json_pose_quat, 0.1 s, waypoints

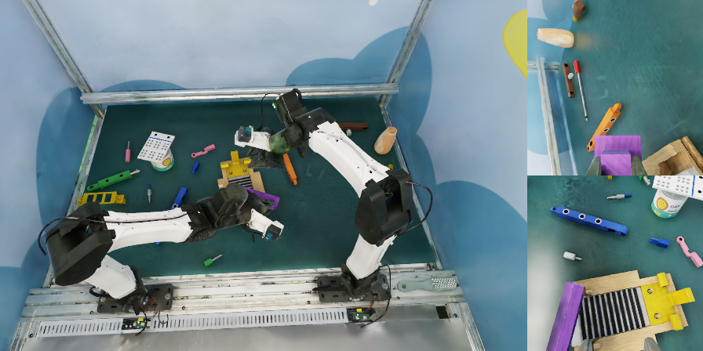R 312 -31 231, 6 72 -70, 100 -2 7, 33. L 208 -76 142, 42 -74 -53, -48 32 -82, 18. Camera -196 -40 946, 54 -3 -84, -5 -100 0
{"right": {"position": [0.312, -0.031, 0.231], "rotation": [0.248, -0.646, -0.656, -0.301], "gripper": 0.033}, "left": {"position": [0.208, -0.076, 0.142], "rotation": [0.061, -0.332, 0.809, -0.481], "gripper": 0.018}}

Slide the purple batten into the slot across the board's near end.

{"right": {"position": [0.302, -0.031, 0.217], "rotation": [0.270, -0.650, -0.653, -0.279], "gripper": 0.032}, "left": {"position": [0.260, -0.033, 0.152], "rotation": [0.305, -0.212, 0.799, -0.473], "gripper": 0.003}}
